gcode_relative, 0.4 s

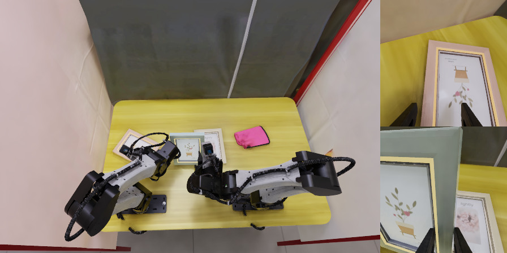R 165 -17 114, 91 18 -37, 19 -98 -1, 22. L 181 256 51, 49 61 -63, 85 -49 19, 50. Camera -169 49 944, 48 -2 -88, -3 -100 1

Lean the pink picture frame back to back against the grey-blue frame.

T1 G91 G1 X-0.5 Y0.6 Z-0.6 A0.2 B-0.1 C-0.1 S0.0
T2 G91 G1 X-0.3 Y0.2 Z0.0 A0.0 B0.2 C0.0 S50.9
